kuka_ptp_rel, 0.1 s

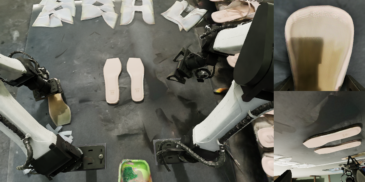R joints -18 116 57 -31 -32 98, 327 -199 157, 17 50 -85, -90 42 7, 93. L joints 33 141 64 -13 0 14, 288 369 13, 0 0 -100, 32 -95 0, 75. Camera 46 -8 749, 30 -5 -95, -6 -100 3

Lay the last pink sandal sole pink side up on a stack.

R: PTP_REL {A1 0.18, A2 -0.31, A3 -0.08, A4 -1.09, A5 -4.13, A6 -2.90}
R: GRIP(94.0)
L: PTP_REL {A1 -0.02, A2 -1.40, A3 -0.21, A4 -1.16, A5 0.04, A6 -0.02}
L: GRIP(60.4)
